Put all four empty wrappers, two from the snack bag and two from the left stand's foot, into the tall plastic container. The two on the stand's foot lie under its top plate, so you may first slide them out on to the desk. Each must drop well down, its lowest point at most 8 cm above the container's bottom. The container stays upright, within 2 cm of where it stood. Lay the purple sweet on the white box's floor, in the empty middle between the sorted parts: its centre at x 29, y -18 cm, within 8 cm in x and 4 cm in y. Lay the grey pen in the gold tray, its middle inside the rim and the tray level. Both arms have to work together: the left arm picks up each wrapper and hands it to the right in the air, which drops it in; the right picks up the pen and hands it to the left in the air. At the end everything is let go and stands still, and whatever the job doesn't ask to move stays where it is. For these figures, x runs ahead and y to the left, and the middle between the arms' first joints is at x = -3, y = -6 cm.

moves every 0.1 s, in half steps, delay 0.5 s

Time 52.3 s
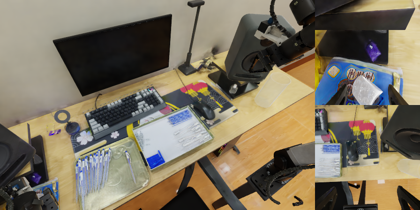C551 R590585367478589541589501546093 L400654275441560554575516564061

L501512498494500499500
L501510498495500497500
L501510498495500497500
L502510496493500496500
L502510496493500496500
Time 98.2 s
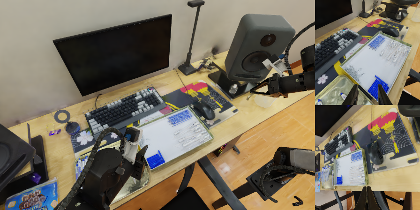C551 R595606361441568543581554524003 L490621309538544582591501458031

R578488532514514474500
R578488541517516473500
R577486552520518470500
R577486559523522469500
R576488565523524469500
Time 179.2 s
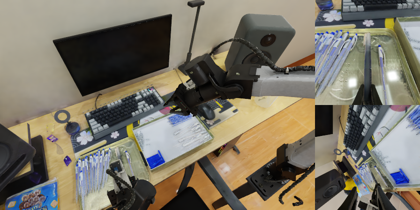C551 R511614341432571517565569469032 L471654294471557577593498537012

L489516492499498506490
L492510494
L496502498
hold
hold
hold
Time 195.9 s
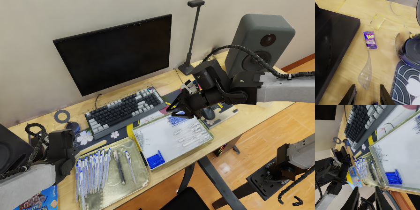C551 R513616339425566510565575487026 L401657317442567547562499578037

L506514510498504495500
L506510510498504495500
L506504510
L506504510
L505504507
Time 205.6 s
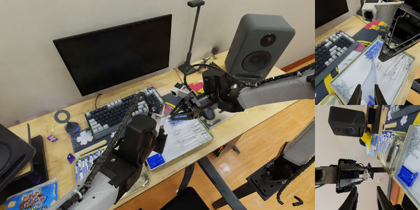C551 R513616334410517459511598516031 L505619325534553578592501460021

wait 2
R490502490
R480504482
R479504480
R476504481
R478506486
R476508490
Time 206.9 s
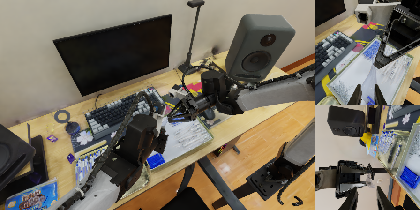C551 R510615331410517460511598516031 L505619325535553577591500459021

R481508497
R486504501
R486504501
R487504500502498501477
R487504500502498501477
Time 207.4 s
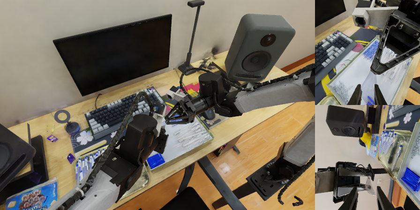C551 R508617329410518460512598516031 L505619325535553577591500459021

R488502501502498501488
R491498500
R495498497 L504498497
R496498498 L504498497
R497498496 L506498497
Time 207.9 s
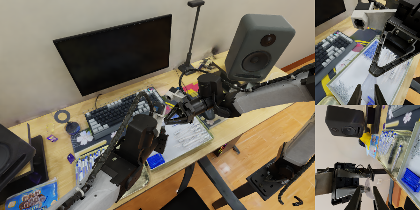C551 R507618329410518460512598515011 L505619325535553578591500459021

R497498496 L506498497
R497498496 L506498497
L506496497
R499498497 L506496497
L505496498
L505496498
L505496498
L505496498
L505496498
L505496498
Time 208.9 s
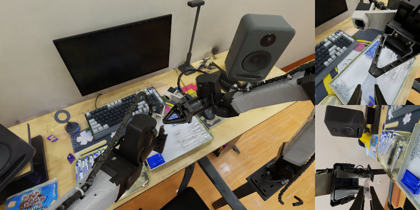C551 R506618330410518460512598516011 L504619326533553578592501460021

L505496498
L505496498
L505496498
L505496498
L505496498500502500514
L505498498500502500513
L503496499500502500508
R503500511 L494498503
R502502513 L491498504
R502500513 L491498504
R502500510 L494498503
R502502508 L494498503
R501502507 L481490485
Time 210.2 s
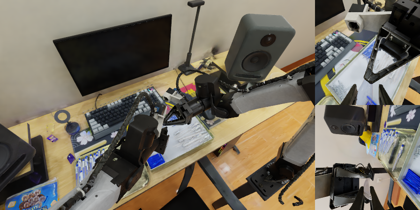C551 R505617328411517458511598517011 L506619325536553577591500458034

R502504505 L467482464
R526496516 L450478449499494502500
R551488527 L434478440497492501500
R574486535501508494500 L420498455493482501500
R588482522503506490500 L405528470485474503500
R595494505503506481500 L389554486478466504500
R598510500503508472500 L382568492474462502500
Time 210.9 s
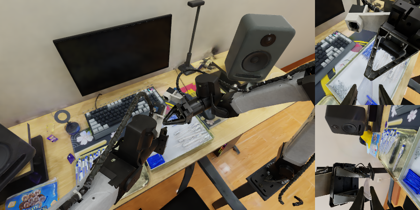C551 R507617330410517459511598517011 L504615320538551577590499456034

R600524499502512467500 L381566489474458502500
R598528503503514465500 L382560487475458500500
R596526506503516465500 L382556487477458501500
R596520508504518466500 L379554485477456501500
R596514508504518466500 L377558484475456500500
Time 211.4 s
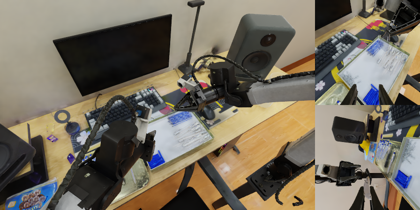C551 R520610340407522471515596524011 L493614317533553578593495464034

R595512505504518466500 L379560481475456500500
R594512507504518466500 L380560479474454502500
R593514504504518466500 L382564478472454501500
R594514502504518468500 L383566476470452500500
R594510502505518469500 L383572476470450502500
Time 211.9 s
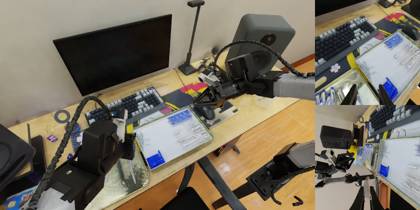C551 R540610348409541490537589527011 L474622318519562576598488485034

R594508502505516469500 L383576476468448501500
R591506503504516471500 L387580478465448502500
R589506502504516471500 L386578480466446500500
R588508501504518471500 L387574478466444500500
R586506500503518472500 L387576474463442501500
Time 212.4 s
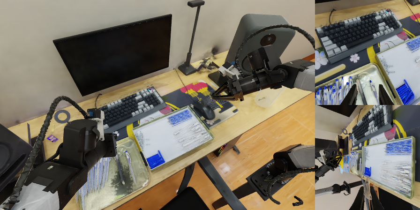C551 R556610355417555507555579527011 L458626318507568573598483506034

R587504503505518473500 L387576469462442500500
R586502505505518473500 L389578466462442500500
R583502506505518473500 L389580461459440501500
R581500505505518473500 L391580458457440500500
R580500507507518474500 L392580456457440500500
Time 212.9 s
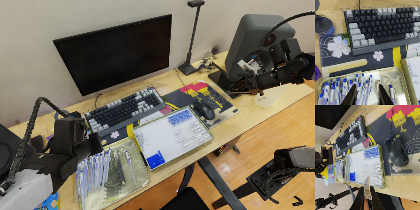C551 R574609362430567526572566523011 L442636318494578562592481534034

R569502503505514478500 L402572450459446501500
R557502499503512481500 L415566446462452503500
R560500502503514481500 L441552446468466505500
R568498509506516480500 L459540449473478508500
R577496514508520477500 L469532452476484510500
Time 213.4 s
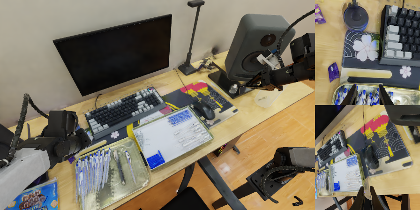C551 R593608368448574542585551516011 L425645320483588545576482562034

R578496519510520476500 L472528455479486509500
R578494523511520474500 L471528457481488510500
R581492527513520475500 L472528460481488510500
R582492530513520475500 L473526465483490511500
R583494531513520475500 L479522471486492509500
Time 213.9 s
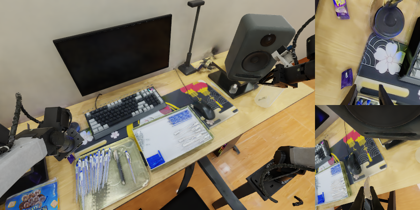C551 R608607372465578552592538507011 L418650319480592535565486574034

R580496538513522475500 L487512482493496505500
R571496540513520475500 L494502490
R551498532509516482500 L498502495
R539504532508514484500 L502502496
R531506530508514486500
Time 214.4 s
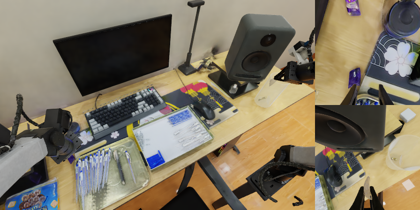C551 R625605378486577563597522495011 L415653315476593527562493578034

R527510530507514488500
R521514525505512491500
R512518520503510495500 L501496503
R508522515502510496500 L503496504
R504522514501508498500 L503496504
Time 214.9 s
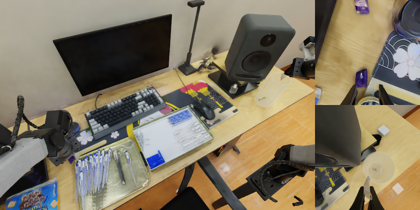C551 R636603385504572569599508485011 L414654313474593525561496579034

R505524512500508500500 L503496504
R504522514500508500500 L503496504
R502524510499508502500 L501496503
R495524504498506504500 L501496503
R494524499497504505500 L502496501
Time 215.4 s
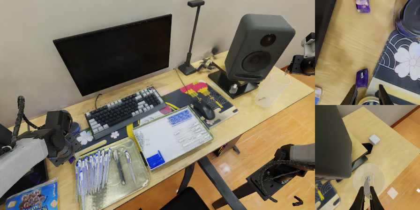C551 R641603390514568572598502480011 L414654313474593525561496579034

R491524495495502504500 L502494501
R489524494495502504500 L502496501
R489524494494502506500 L502494501
R489524494494500506500 L501494503
R491520495494500506500 L501494503
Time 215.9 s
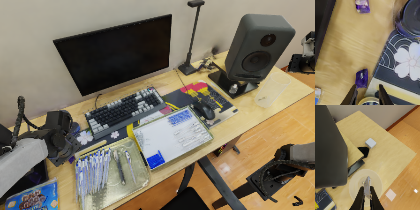C551 R643602392518565573597499477011 L414654313474593525561496579034

R493514496 L500494500
R495510497 L499494502
R495506497 L499496502
R497506496
R497504496
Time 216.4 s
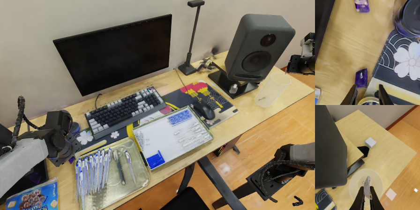C551 R642604392518566573597500476011 L415654313475593525561495579034

R499504497
R499502497
hold
hold
hold
hold
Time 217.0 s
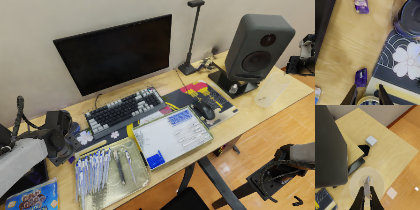C551 R642605392518567572597501476011 L415654313475593526561495579034

hold
L490504502499486502500
L483508502499474502500
L480510503499472502500
L478522499495472504500
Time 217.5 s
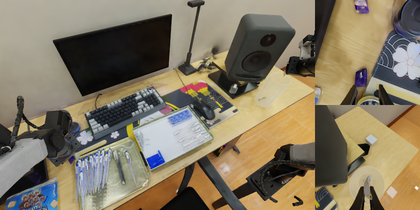C551 R642606391517568571597501476011 L415654313475593526561495579034

L477538492491472504500
L476544490489472503500
L481536490491478504500
L484534487491484504500
L489534487489488503500
L490536490489490503500
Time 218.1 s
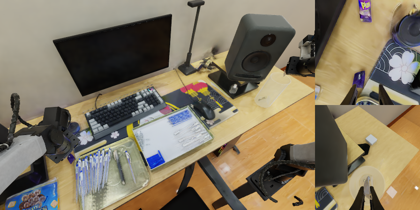C551 R642606391517568571597501476011 L413652315472593525552492585034

L491534491491492504500
L491530491491494504500
L491526491492496502500
L493526492492496502500
L493526492492496502500
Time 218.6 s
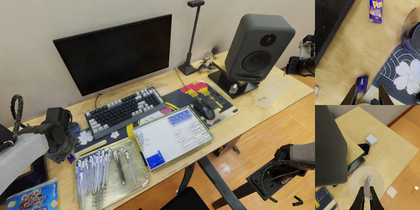C551 R642606391517568571597501476011 L411654315470593522545493589034

L495524493494496503500
L497514494
L496504498
hold
hold
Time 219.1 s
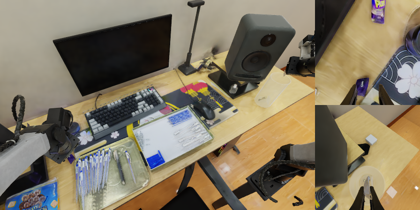C551 R642606391517568571597501476011 L411656315469593520543495590034

hold
hold
R502518508 L500504496
R503536515 L498506492498500499500
R504552518 L498512490
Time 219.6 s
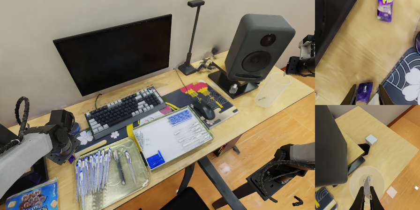C551 R642606391517568571597501476011 L410658314468593518542497591034

R503564515 L499516486494500499500
R502558510 L500520487494502499500
R502548510 L500522487494502499500
R501528507508500498500 L499522488494502499500
R501514507505500498500 L499520488494502499500
R500504504 L501516489
R500502504 L500512491
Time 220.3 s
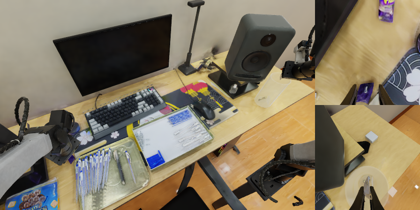C551 R642615393517570570597501476011 L410658313468593517542498591034

R499504502503500499522 L500512491
R499504502503500499522 L500512491
R499506502503500499514 L500510491
R498508499 L500508496
R499506497 L501504498
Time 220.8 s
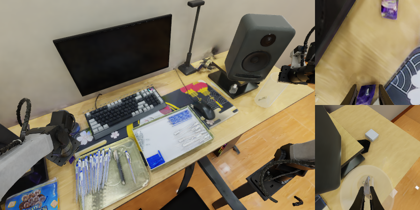C551 R642617394517568571597501476011 L410660313468593516542499591034

hold
hold
hold
R499484493
R498474487
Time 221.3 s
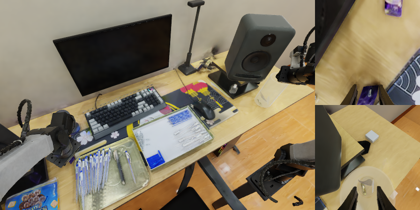C551 R642618394517567572597501476032 L410661312468594515542500591034

R497466485
R497460485
R499462488
R498464490
R498466490
R499466488
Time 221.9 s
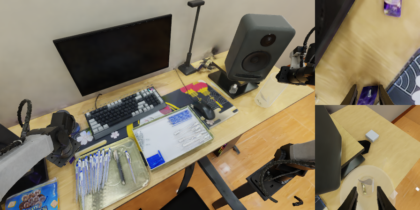C551 R642617393517567572597501476032 L410661312468594515542500591034

R498464490
R500466491
R501472494
R501476494
R501478494
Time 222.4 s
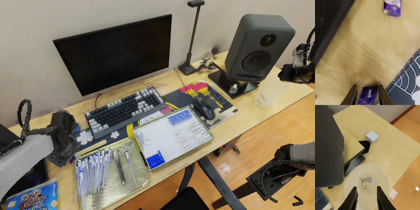C551 R641614392517567572597501476032 L410661312468594515542500591034

R502478496
R502478496
R501478498
R501480498
R501488498
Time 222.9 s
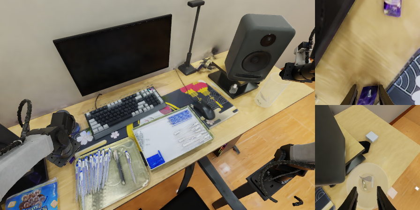C551 R641612391517568571597501476032 L410661312468594515542500591034

hold
hold
hold
hold
hold
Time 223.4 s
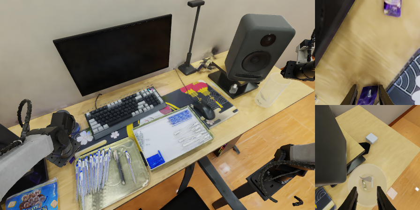C551 R641609391518566573597501476032 L410661312468594515542500591034

L500502496498500499493
L498502495498500499493
L499502493499500497491
L498502490499500497494
L500502491499500497492
L502502492499498497494
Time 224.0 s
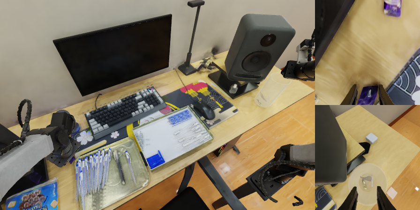C551 R641609391517567572597501476032 L409661312468593515542500591030

L501502494
L502502492
L502502492
L502502492
L502502492
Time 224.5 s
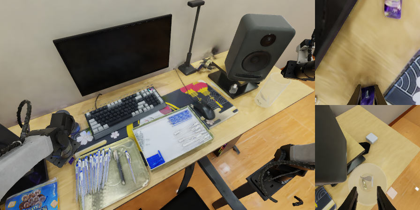C551 R641609391517567572597501476032 L409661312467593516543500590020

L502502492
L502502492
L498502492
L491500491
L485500499498504499500
L481500506500506500500
L478500511499508502500
L479500518501508503500
L480500525501510503500
L480498530503510504500
L480498533504510505500
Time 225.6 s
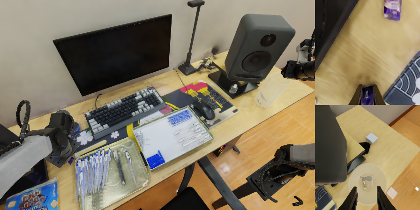C551 R641609391517567572597501476032 L408661312467593517543499590018

L482498529504510505500
L485498528503508504500
L487498529503508504500
L486498531503508504500
L487498529504508505500
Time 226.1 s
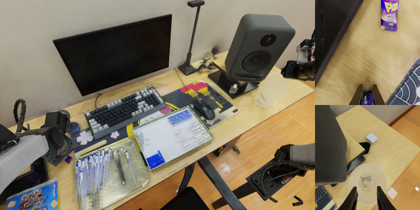C551 R641609391517567572597501476032 L404661314466592518548500588018

L490498524504506502500
L491498520
L493500517
L496500516
L497500514
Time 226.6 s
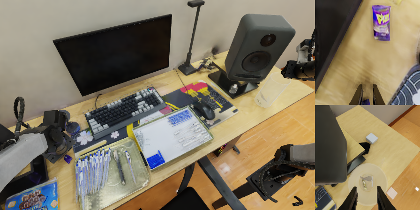C551 R641609391517567572597501476032 L402661317465592520552501586018

L497500514
L499500511
L501500507
hold
hold
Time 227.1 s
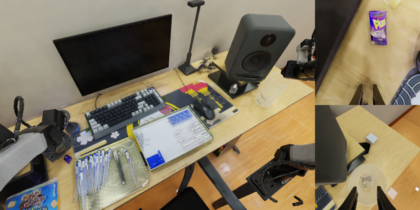C551 R641609391517567572597501476032 L401661318465591521553501585018

hold
hold
L512488495503498504515
L519476490505498507515
L529470479506498510509
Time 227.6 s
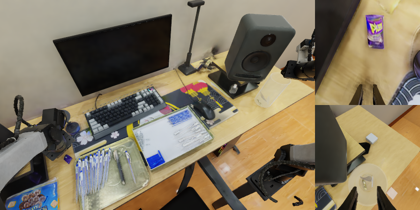C551 R641609391517567572597501476032 L400661320465591522553500585018

L533464468508496511500
L539464464509496509500
L535462469511496508500
L526462477513496509500
L521462482513496509500
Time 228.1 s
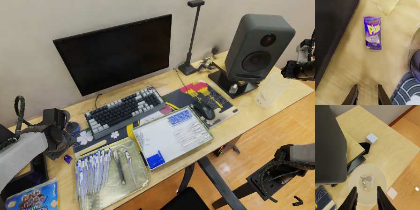C551 R641609391517567572597501476032 L401661320463590524553500585032

L516460486513494509500
L516460488512494507500
L515460490512494507500
L516460488512496507500
L516460488512496507500
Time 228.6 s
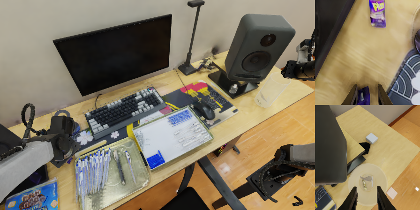C551 R641609391517567572597501476032 L408661314460588525553500585032

L512460490511496506500
L506460497512496504500
L503460499512496504500
L503460499512496504500
L503460499509498505500
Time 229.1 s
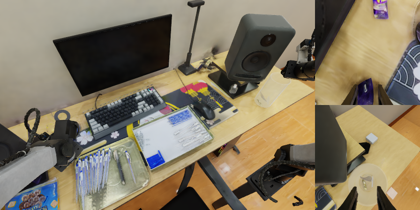C551 R641609391517567572597501476032 L410661311458587526553500585032

L503460499509498505500
L501460503509498505500
L497466505509498505500
L494480503505498503500
L496496500
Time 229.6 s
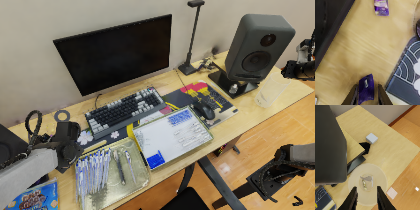C551 R641609391517567572597501476032 L411661310458587527552499585032

L498504499
hold
hold
hold
hold
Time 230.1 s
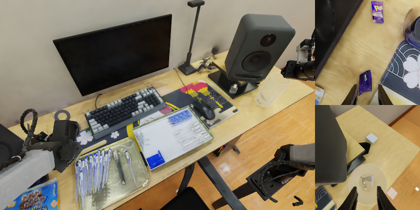C551 R641609391517567572597501476032 L412655311457585530551496586032

hold
L500510500497502501500
L499518497496502500500
L500526496493504501500
L500530496491504500500
L500530496493504501500
L501534494491504500500
L503536495491504500500
L503538495491504500500
L501534494491504500500
L500526496494502499500
L501522498494502499500
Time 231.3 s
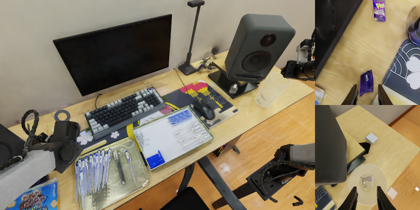C551 R641609391517567572597501476032 L412657310456585529552497586032

L503520499494502499500
L503520499494504499500
L503518499494504499500
L502514501
L501506503
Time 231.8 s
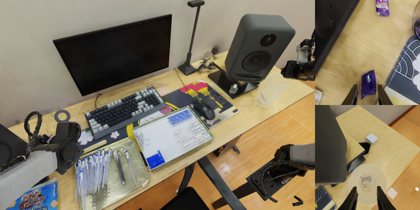C551 R641609391517567572597501476032 L412659309457586527552499586032

L501506503
L504506502
L503506499
L504506497
L504506497
L504506497
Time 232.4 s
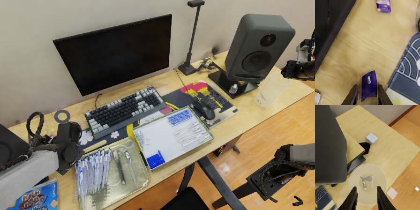C551 R641609391517567572597501476032 L411661309456586526553501585032

L504506497
L504506497
L504506497
L504506497499500497495
L502506496500500500495
L502506496500500500493
L502506496
L501506494498498499494
L499506493
L499506493
